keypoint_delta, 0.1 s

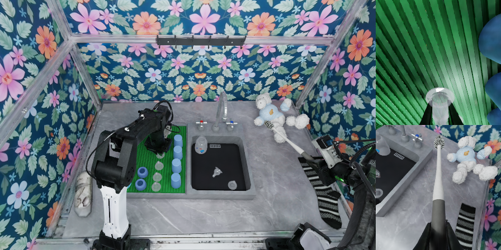R 438 617 350, -23 65 72, 87 -19 45, 19. L -114 789 484, 1 100 2, 94 -1 -33, 18. Camera 856, 1 77 63, 100 -1 0

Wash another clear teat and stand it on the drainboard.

R500500500516497508484504492 L499500498487500498510500490
